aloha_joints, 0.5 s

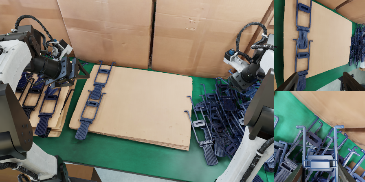R joints -16 118 96 -47 -10 -56, 468 -335 89, 37 7 -93, 62 -76 19, 55. L joints 21 86 72 -65 38 8, 312 240 181, 36 -52 -77, 5 -82 58, 76. Camera -111 -32 728, 59 10 -80, 16 -99 0
[0.370, 1.500, 1.261, -1.134, 0.665, 0.133, 0.81, -0.280, 2.068, 1.675, -0.826, -0.172, -0.972, 0.59]

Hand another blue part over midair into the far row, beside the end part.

[0.370, 1.500, 1.260, -1.134, 0.665, 0.133, 0.81, -0.286, 1.983, 1.724, -0.950, -0.165, -0.978, 0.48]
